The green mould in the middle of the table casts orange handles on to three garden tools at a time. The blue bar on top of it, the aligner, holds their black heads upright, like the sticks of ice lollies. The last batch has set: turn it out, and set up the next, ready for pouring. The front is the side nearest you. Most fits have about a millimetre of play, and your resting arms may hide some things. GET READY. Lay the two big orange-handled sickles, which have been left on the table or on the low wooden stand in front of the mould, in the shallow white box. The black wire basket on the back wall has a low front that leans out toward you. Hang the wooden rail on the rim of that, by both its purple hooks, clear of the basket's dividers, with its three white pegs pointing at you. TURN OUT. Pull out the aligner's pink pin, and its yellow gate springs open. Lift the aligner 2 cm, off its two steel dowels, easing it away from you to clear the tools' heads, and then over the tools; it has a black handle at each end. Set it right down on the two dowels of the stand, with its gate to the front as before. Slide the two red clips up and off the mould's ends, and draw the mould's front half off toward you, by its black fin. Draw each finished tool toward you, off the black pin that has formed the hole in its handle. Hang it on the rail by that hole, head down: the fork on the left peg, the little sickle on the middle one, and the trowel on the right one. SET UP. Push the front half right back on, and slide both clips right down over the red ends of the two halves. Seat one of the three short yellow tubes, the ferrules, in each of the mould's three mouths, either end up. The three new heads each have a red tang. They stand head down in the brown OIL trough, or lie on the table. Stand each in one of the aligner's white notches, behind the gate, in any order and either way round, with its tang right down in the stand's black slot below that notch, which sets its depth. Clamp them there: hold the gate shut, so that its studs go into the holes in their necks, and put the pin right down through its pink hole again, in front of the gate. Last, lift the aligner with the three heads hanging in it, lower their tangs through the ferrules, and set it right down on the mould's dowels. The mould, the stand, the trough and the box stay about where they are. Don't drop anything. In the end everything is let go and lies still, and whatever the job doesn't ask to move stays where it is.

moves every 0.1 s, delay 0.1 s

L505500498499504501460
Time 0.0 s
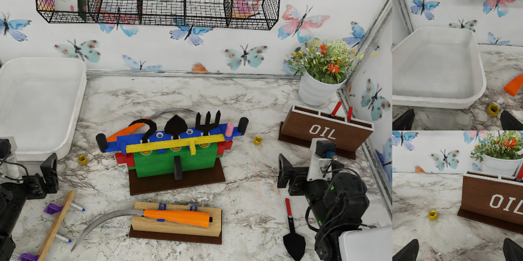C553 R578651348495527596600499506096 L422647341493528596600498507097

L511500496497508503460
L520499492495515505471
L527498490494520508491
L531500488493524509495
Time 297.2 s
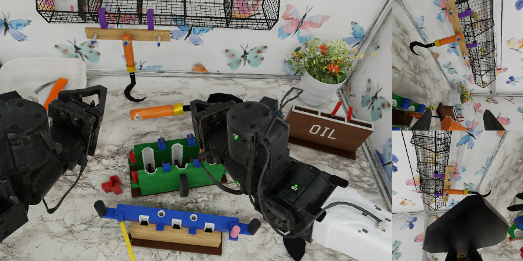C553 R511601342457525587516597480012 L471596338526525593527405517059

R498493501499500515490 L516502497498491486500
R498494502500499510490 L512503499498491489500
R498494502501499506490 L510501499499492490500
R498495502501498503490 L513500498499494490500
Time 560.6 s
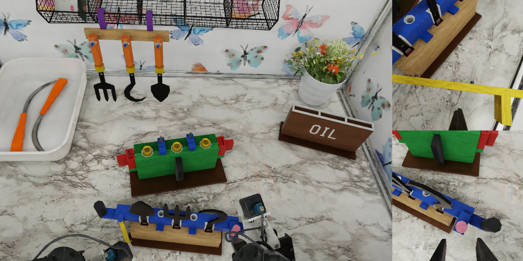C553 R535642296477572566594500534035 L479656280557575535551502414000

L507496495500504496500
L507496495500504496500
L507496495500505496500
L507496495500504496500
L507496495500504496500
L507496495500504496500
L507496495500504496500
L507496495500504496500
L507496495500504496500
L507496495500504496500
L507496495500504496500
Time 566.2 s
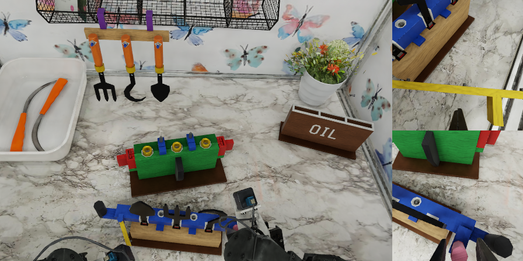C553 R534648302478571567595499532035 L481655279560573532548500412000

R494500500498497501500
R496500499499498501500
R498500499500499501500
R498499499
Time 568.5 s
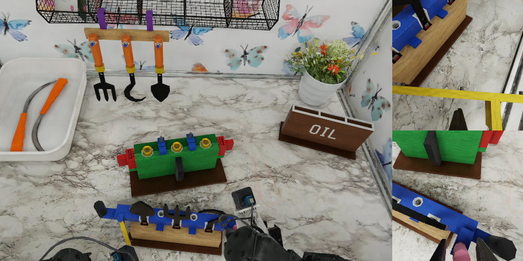C553 R533648302477571566594500533025 L483657279559575531546500411000

R499500500499500500485 L528489518506481489500
R499499499500500500486 L528486524508476486500
R499494499500500500486 L527485529509472485500
R500488500500500500486 L526485531509470484500
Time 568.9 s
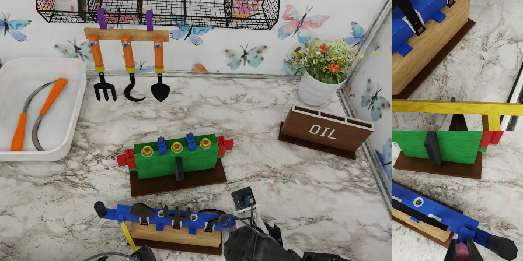C553 R533648302477571566594500533014 L490660280557573538555501416000

R501483501 L524484534510469484500
R501478501 L523481536511469484500
R500482500 L517480531510475486500
R500489500 L513480529510477487500
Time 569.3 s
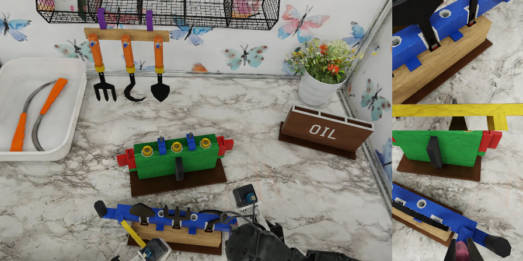C553 R533645302477571566594500533014 L496661286551567554571503430000

R500494500 L511480528510478488500
R500495500 L511482527510478489500
R500495500 L508483523508482490500
R500495500 L506483521508484490500
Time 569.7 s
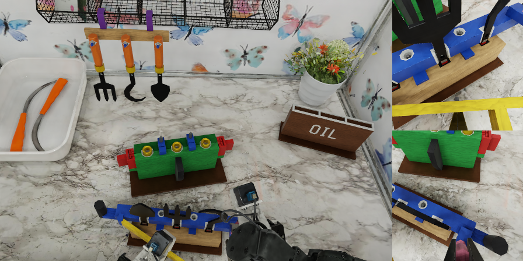C553 R533644302477571566594500533014 L499660291545561565581503441000

R500495500 L505483521508485491500
R500495500 L505485521508485492500
R500495501 L504485520508485493500
R500495501 L504485520508485493500
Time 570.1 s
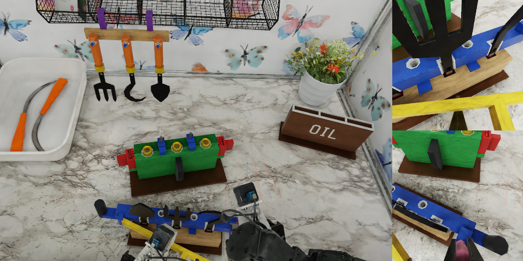C553 R533644302477571566594500533014 L501659294542557571586502448000

R500495500 L503486519508486493500
R500495500 L502486516507488494500
R500495500 L500486513506490494500
R500495500 L500486511506492494500
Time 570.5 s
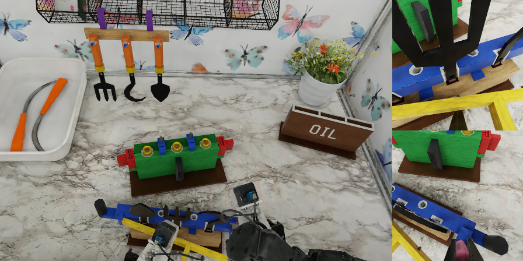C553 R533644302477571566594500533014 L502659296538554575589502454000

R500495500 L499488510505493495500
R500495501 L499491509504494497500
R500495501 L498492508504494498500
R500494500 L498493508503494498500
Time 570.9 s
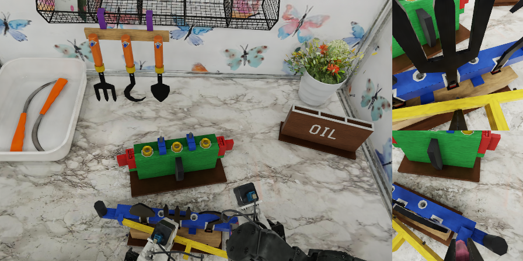C553 R533644302477571566594500533014 L502657297538552576590500456000

R499495500 L498493507503494498500
R499495500 L498494507503494498500
R500495500 L497494507503495498500
R500495501 L497495507503495499500
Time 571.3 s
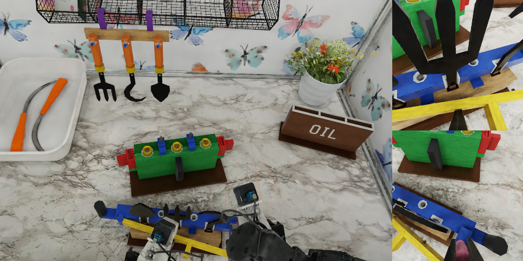C553 R533644302477571566594500533014 L503657297538552577590499456000

R500495501 L497495507503495499500
R500494500 L497495507503495499500
R499495500 L497495507503495499500
R500495500 L497495507503495499500
R500495501 L497495506503495499500
R500495501 L498497504502496499500
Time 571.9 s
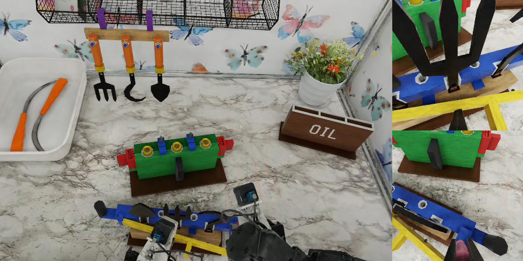C553 R533644302477571566594500533014 L502656298537550578591500458000

R499494500 L499499502
R499495500 L499500502
R500495500 L499500502
R500495501
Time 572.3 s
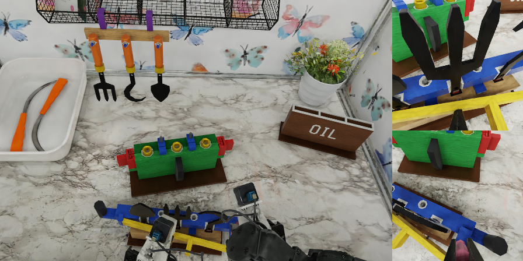C553 R533644302477571566594500533014 L502655299536549580591499460000

R500495501
R500495500
R499495500
R500495500
R500495500
R500495501
R500493501
R500492500
R500492500 L500501502501498500500
R500492500 L501501505502496499500
R500495500 L501501507502495499500
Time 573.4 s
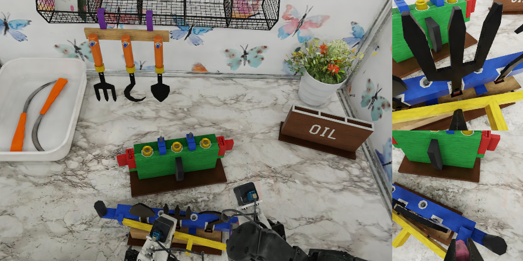C553 R533644302477571566594500533014 L502655299534548581592499461000

R500497500 L501501508502494499500
R500497500 L501500507502495498500
R500497500 L501500507502495498500
R500497500 L501501507501495498500
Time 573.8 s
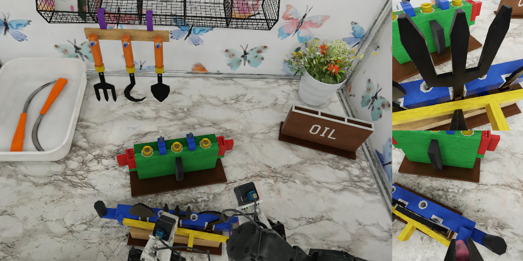C553 R533644302477571566594500533014 L503656301530546583594500466000

R500497500 L501501507501495499500
R500497500 L500501505501497499500
R500497500 L498500504
R500497501 L498500503
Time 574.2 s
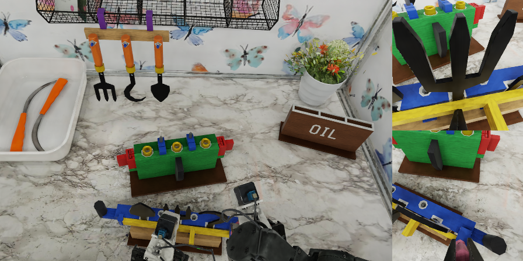C553 R533643302477571566594500533014 L504656302527544585595500469000

L498501503
L498501503
L498501503
L498501502
L497501502
